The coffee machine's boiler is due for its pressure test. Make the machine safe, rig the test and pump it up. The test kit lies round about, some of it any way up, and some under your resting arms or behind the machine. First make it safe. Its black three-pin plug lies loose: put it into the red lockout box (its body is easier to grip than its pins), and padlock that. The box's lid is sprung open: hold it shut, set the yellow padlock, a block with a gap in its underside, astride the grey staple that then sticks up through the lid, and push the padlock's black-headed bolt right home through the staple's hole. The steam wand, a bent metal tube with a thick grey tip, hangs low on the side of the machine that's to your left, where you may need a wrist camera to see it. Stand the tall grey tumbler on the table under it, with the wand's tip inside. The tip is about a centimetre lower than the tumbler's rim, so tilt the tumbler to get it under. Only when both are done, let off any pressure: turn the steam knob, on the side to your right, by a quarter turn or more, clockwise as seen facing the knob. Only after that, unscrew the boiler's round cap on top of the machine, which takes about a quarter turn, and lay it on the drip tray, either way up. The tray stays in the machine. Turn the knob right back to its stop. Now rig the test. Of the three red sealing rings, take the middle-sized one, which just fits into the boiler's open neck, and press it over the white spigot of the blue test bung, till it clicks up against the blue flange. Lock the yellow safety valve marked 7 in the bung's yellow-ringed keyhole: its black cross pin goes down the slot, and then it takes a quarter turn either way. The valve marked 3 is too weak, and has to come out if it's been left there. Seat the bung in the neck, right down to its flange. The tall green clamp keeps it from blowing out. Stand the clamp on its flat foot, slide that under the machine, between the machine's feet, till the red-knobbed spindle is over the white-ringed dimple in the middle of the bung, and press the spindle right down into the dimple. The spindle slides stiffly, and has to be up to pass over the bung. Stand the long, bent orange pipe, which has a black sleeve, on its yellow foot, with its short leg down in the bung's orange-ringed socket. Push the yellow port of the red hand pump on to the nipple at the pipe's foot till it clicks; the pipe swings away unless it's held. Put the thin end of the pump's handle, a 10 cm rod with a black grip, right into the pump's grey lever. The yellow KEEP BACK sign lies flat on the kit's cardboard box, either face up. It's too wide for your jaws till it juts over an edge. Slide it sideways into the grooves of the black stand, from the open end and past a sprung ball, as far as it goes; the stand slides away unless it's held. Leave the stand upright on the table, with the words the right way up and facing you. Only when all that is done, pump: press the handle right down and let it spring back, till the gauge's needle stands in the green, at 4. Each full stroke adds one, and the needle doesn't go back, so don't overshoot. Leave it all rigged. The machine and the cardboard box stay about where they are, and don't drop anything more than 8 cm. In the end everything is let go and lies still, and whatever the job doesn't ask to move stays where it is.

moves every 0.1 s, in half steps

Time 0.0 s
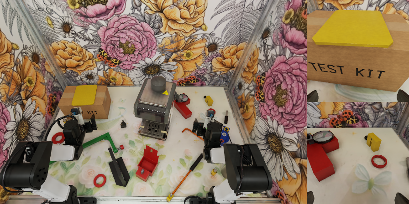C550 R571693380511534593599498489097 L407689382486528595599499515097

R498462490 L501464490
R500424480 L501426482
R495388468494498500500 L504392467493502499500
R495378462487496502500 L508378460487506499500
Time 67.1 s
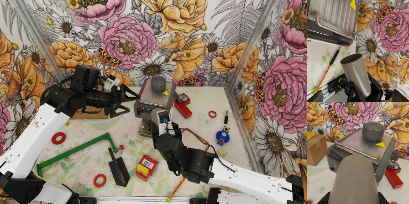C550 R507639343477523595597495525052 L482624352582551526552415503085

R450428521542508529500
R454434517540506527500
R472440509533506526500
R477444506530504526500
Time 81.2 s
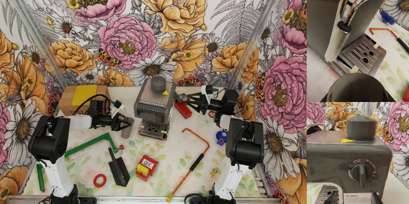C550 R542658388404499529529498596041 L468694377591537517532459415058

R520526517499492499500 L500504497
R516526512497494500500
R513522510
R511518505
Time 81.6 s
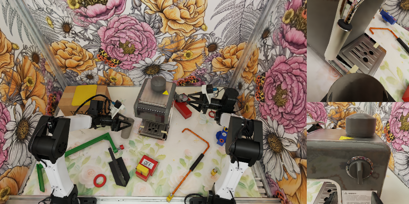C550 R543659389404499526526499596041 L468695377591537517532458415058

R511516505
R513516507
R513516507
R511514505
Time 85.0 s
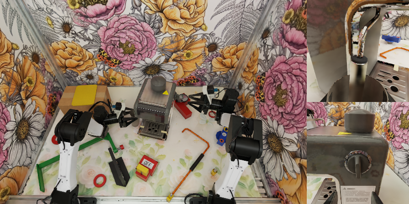C550 R544661389403499526526499597041 L476694390597498524523498403059

L499506507
L499506504
L500506503
L499504501
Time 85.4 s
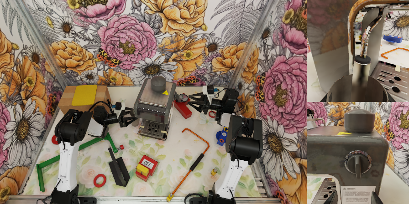C550 R544661389403499526526499597041 L476694391597498525524498403058

L499504501
L500504500
L500504500
L500504500
L500504500
L500504500
L500504500
L500504500497500500518
L500504500497500500518
L500500500500500500512
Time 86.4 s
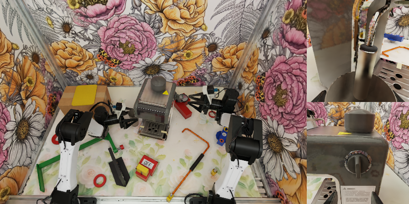C550 R544661389403499526526499597041 L476697391597500526526494404075

L501484499507502498500
L501476496510502498500
L501476496510504498500
L501478499510502498500
L501478499510502498500
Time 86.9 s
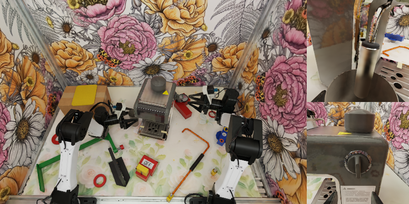C550 R544661389403499526526499597041 L475697391596500526526494404075

L501480499507502498500
L501482499506502500500
L501486499
L501488499
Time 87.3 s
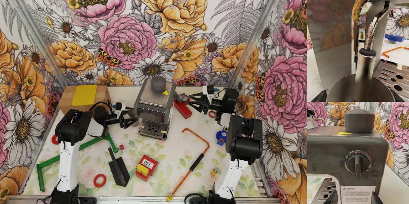C550 R544661389403499526526499597041 L476695391597499526526497403075

L501494499
hold
hold
hold
R500498500 L470502494
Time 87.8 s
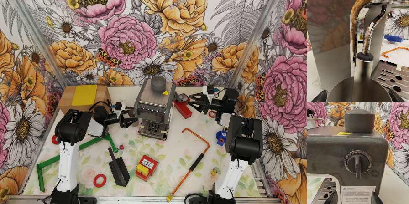C550 R544661389403499526526499597041 L476695391597499525525497403075

L442502486
L442504486
L434496479
L437488470500500500500
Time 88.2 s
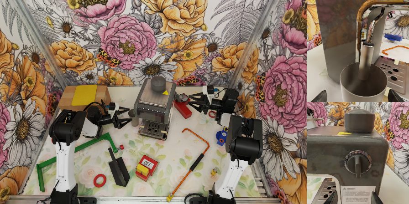C550 R544661389403499526526499597041 L467694389596499526526496404075

L455462460499498504521
L471436461500492506521
L492424462499492507511
L499428466493488507500
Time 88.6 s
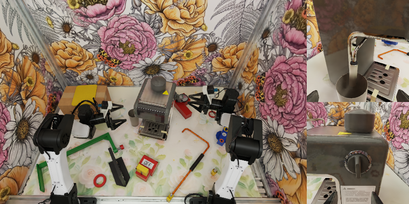C550 R544661389403499526526499597041 L462680383596500528528501404095

L502446469486486509500
L504476476480486509500
L505476480480486509500
L507474484479486510500
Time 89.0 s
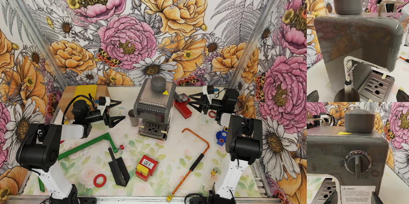C550 R544661389403499526526499597041 L462667379594503533533502406095

L505490489478488509500
L508480489482490510500
L510474493480490512500
L516454498483490514500
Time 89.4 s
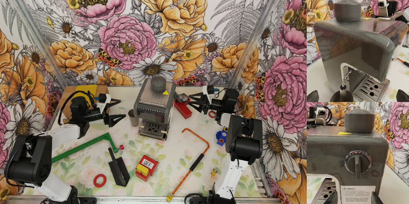C550 R544661389403499526526499597041 L463662376593508536536499407095

L521436501488490516500
L524438507489490517500
L526450508483490520500
L529458514482490522500
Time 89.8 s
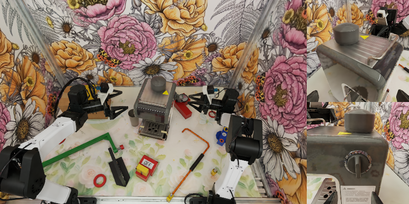C550 R544661389403499526526499597041 L469644376591514538538503408095

L529458516481492523500
L519480512483492517500
L526490522482492519500
L537504533479492519500
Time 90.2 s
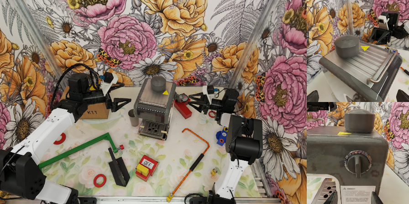C550 R544661389403499526526499597041 L473633377590521539539504408095

L545496537482494519500
L553506548483492517500
L555524555482490516500
L552536558480490515500
